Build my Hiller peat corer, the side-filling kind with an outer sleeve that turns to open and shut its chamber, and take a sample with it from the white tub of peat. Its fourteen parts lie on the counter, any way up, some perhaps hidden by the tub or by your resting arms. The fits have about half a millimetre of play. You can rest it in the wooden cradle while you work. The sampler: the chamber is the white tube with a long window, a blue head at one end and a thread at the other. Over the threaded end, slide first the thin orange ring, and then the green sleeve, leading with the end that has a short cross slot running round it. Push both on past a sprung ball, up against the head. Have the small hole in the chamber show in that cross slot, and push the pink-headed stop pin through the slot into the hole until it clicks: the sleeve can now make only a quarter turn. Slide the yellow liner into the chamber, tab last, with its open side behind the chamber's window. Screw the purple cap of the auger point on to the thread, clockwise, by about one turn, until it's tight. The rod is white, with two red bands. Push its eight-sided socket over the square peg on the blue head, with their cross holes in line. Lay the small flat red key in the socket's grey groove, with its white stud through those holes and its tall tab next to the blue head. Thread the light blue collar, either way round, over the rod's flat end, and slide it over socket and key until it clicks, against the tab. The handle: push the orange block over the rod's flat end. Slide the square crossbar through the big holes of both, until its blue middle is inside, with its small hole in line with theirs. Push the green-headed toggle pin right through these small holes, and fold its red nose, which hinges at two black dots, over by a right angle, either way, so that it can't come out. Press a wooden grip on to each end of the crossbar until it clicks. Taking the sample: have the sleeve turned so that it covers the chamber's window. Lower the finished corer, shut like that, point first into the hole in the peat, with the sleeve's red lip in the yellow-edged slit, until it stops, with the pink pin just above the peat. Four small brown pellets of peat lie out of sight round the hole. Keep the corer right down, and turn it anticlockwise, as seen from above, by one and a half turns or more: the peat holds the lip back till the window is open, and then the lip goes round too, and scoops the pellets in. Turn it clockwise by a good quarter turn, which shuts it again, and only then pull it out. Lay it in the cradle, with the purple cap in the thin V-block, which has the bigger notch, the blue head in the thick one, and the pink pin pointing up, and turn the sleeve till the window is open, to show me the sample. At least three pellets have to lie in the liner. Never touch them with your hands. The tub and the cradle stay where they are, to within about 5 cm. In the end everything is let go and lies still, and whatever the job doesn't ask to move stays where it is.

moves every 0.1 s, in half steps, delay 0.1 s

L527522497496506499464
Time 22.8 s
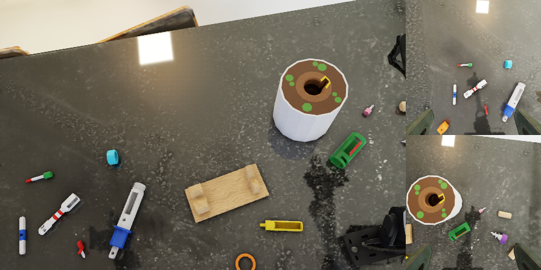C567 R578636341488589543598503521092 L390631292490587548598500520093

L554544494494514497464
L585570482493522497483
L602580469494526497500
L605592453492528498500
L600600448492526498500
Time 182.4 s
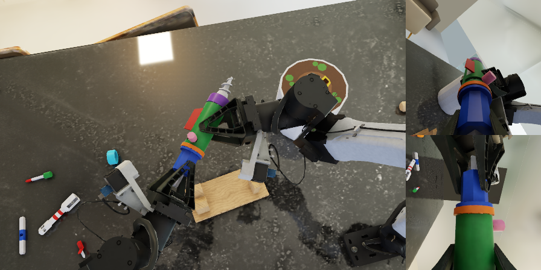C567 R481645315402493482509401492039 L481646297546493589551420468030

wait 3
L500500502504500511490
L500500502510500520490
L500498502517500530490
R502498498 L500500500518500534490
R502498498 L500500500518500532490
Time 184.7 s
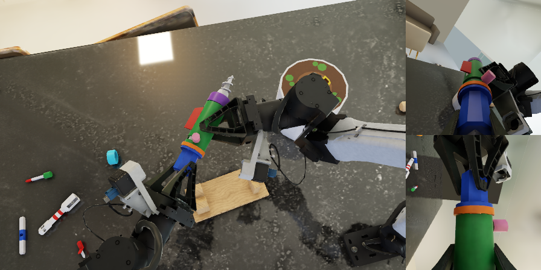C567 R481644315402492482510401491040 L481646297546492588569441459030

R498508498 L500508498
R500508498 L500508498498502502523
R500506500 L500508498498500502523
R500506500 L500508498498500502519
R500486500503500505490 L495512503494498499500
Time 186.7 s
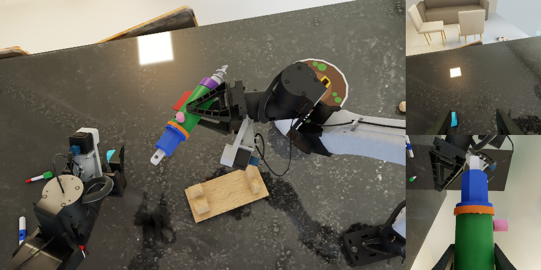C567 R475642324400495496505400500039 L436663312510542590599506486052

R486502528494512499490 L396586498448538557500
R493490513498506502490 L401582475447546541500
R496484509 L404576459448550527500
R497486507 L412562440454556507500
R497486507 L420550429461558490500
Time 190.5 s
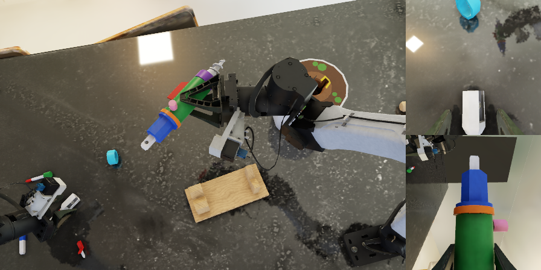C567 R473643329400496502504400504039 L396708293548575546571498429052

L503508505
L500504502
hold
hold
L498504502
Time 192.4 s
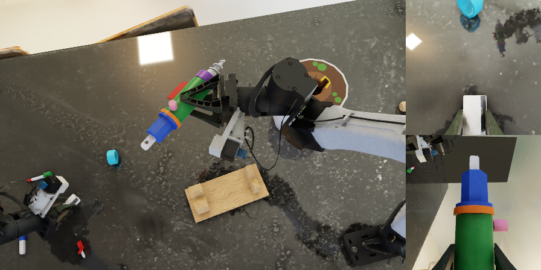C567 R473643329400496502504400504039 L398709292549575544572493431024

L532358567503494486490
L558348579499490475490
L582348571492486466490
L599348556485484460490
L605344545482484458490
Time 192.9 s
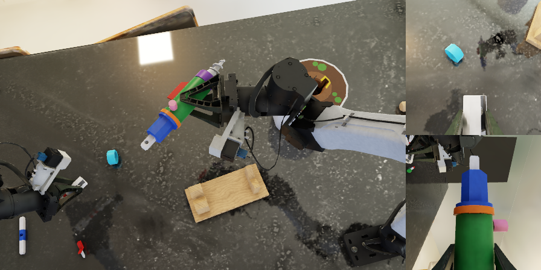C567 R473643329400496502504400504039 L411688299559572536569477432024

L611342528478484457490
L615344514475486459490
L617344494471488460490
L618344482469490459490
L607350472468490463490
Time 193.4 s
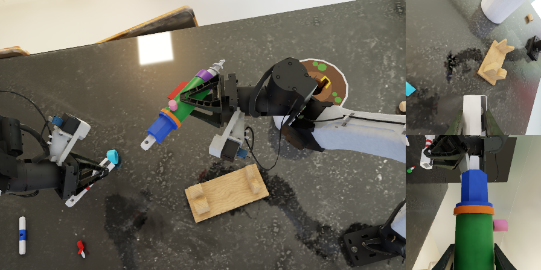C567 R473643329400496502504400504039 L435664301573564523563448442024

L601358465470492466490
L582382475475494473490
L570404487482494478490
L542430496489494484490
L521448498496494487490
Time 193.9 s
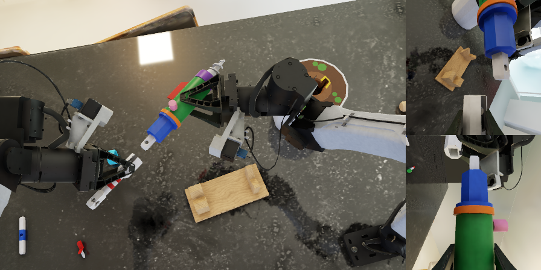C567 R473643329400496502504400504039 L453647296581557512556430456024

L507456503502496490490
L506458503506498491490
L506458503510500492490
L506458503509500494490
L504466501509500494490
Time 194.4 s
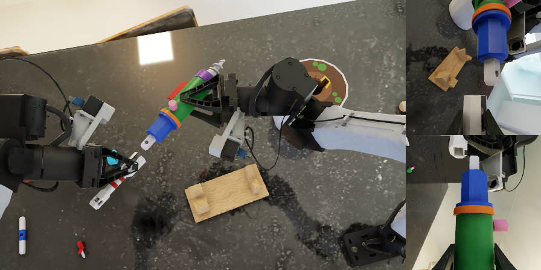C567 R473643329400496502504400504039 L455645296582555512555427460024

L502476498505500495490
L501488496
L500492498
L498496498
hold
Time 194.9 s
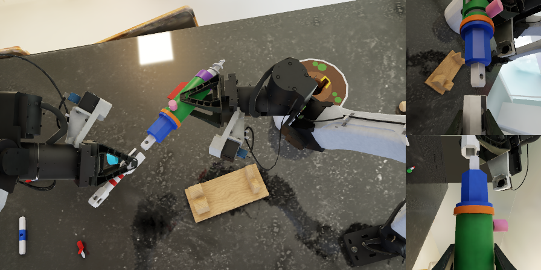C567 R473643329400496502504400504039 L455641296584553513553426458024

hold
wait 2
L501496504499498504490
L503490507497496506490
L502494509497496506490
L505504507495498505490
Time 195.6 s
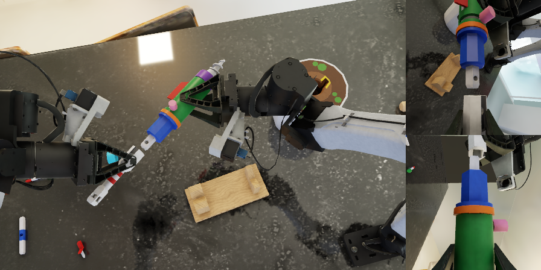C567 R473643329400496502504400504039 L456639296584552515553427457024

L503514507493498505490
L501514506495498505490
L499516506495498505490
L499516506495500505490
L499516506495500505490
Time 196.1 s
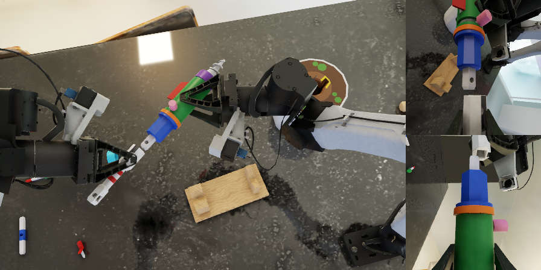C567 R473643329400496502504400504039 L456638296584553515553427458024

L501516506497500506490
L501516506
L499514504
L499510504
L500504502
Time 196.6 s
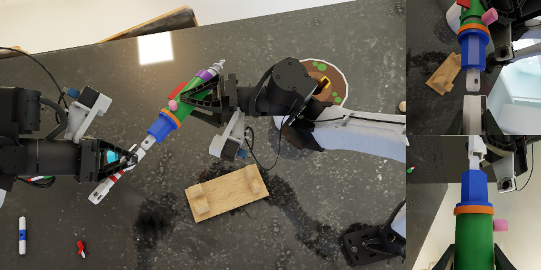C567 R473643329400496502504400504039 L456639297583555514555427459024

hold
hold
hold
hold
L500500498
L502502498
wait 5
L500502500
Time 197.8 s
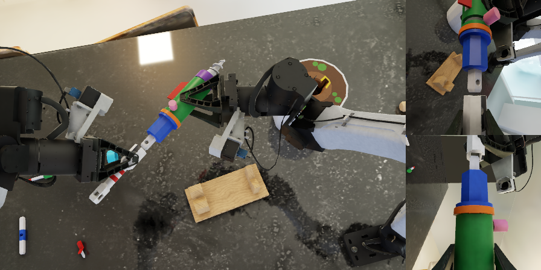C567 R473643329400496502504400504039 L456640297582555514555428459024

L502502500
L502502502
L504502503
L504502503
L503502505
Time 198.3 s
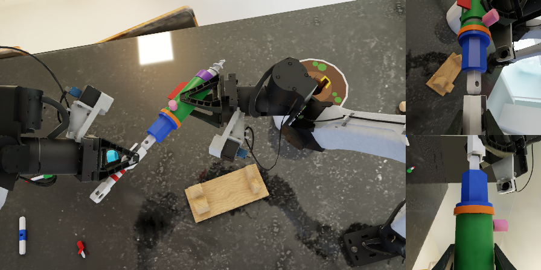C567 R473643329400496502504400504039 L457639298583555514555428458024

L503504505
L501504506
L501504504
L501504504
L501504504
L501504504
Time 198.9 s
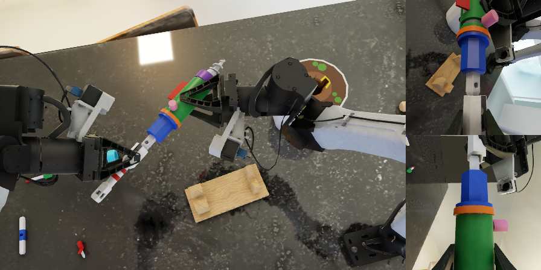C567 R473643329400496502504400504039 L457639298583555514555428458024

L501504504
L499502504
hold
hold
L498496498
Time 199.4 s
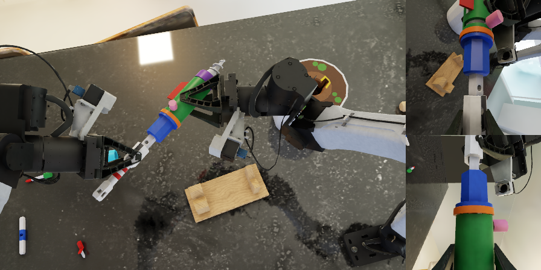C567 R473643329400496502504400504039 L457640298582555514555427459024

L498496498
L498496500
L498496500
L498496500
L500496500
L500496498
L500496500
L500496500
L500496500
L500496500
hold
L500496500
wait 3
L502498500
L504498503
L505498505
L507498507
L510500512
L513500517
L515502517
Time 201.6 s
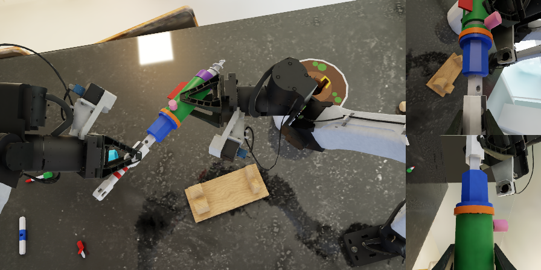C567 R473643329400496503504400504039 L458640299582556515556428459024

L517502520
L519502520
L517502520
R499500494 L515502517
R500502490500496498490 L513502517
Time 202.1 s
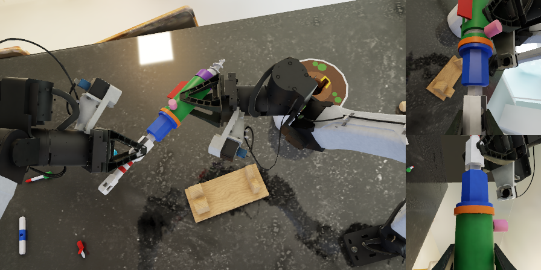C567 R473642329400496503504400504039 L459640301582556515556428459024

R497500485502494498490 L513500517501502496490
R496500479502492498490 L511500516
R496500479502492500490 L509500514
R496500479502492500490 L508500512
R498500481502492500490 L506498511
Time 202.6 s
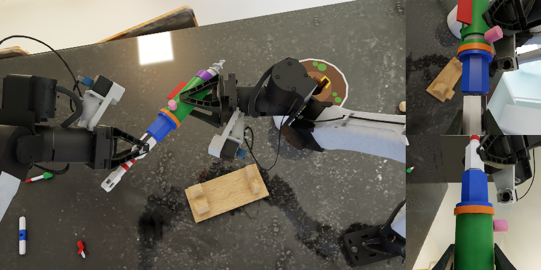C567 R473642329400496503504400504039 L460640302582556514556428458024

R497500483502492498490 L506498511
R498502481502492498490 L506500511
R497500483502492498490 L504500509
R497500483502492500490 L504500509
R497500483502492500490 L504500509
R497500483502492500490 L503498507
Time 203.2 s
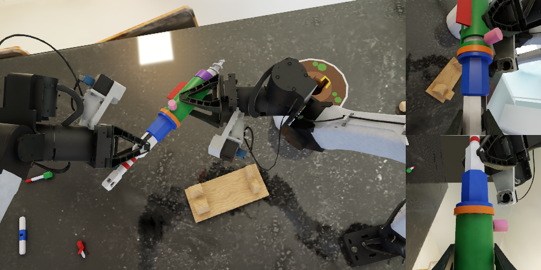C567 R473642329400496503504400504039 L461640303582555514555428458024

R498500481502492500490 L503500507
R498500481502492498490 L503498507
R498500481502492498490 L503500507502500498523
R498500481502492500490 L503498507502500498523
R498498481502492500490 L503500505500500498518
R503496505 L499512494494500501500
R506496524500510502490 L499514494493500503500
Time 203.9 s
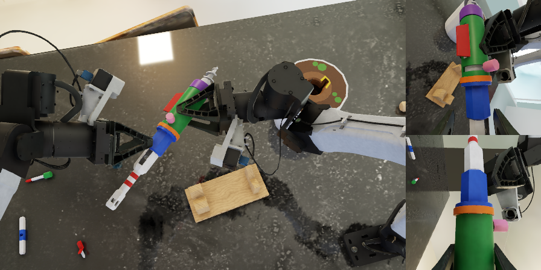C567 R472643323400497493503400503039 L461639305583553516554429455046

R506496524498512502490 L499512494493500503500
R504496521498512502490 L480500490495500503500
R504496519498510502490 L460486486497498506500
R502512502483506495490 L443468499503498507500
R497530483468502486490 L432458515509496506500
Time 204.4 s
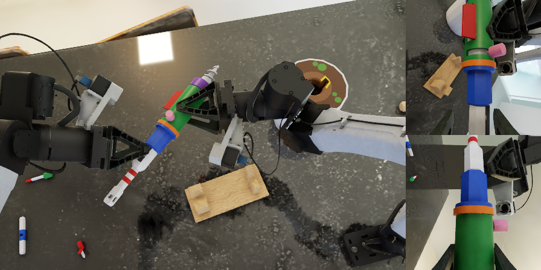C567 R472643324400496496504400503039 L458639301582556512556426463046

R495554442448492476490 L421518517496488520500
R494564405437484469490 L412578511483480533500
R499564371429476466490 L403622493468474547500
R505558358427476465490 L393648475455468554500
R519558361426480461490 L386654455450466558500
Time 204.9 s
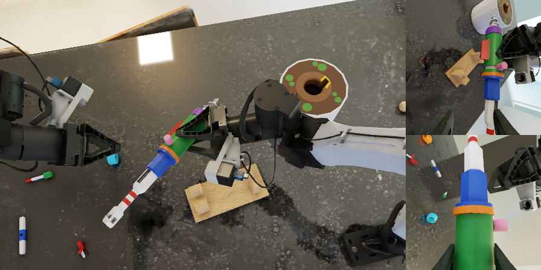C567 R471660309402518489479411540040 L442648302569571514572433480046

R527564363427482457490 L383650443448464559500
R532560376433486458490 L382640426449466561488
R536554387438488461490 L382628416451468562488
R537542403448490465490 L383616402453470562494
R535534413455490471490 L383608392453472564500
